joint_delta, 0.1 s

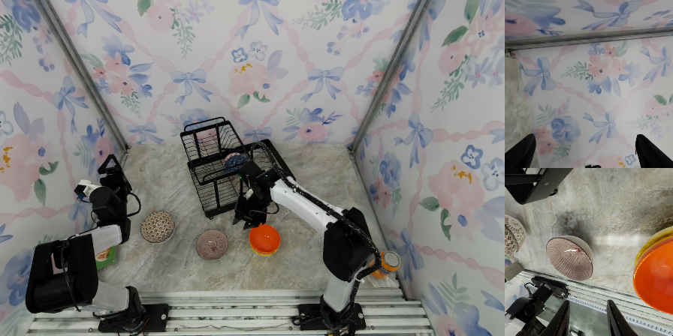R joints 38 102 87 -64 -25 51, 248 -17 156, -13 45 -88, -20 -88 -42, 36. L joints 13 84 30 59 -5 -84, 413 412 247, 95 30 9, -6 -12 99, 93. Camera -125 -42 895, 64 -2 -77, -1 -100 2

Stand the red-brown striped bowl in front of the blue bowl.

R558536530455513588499
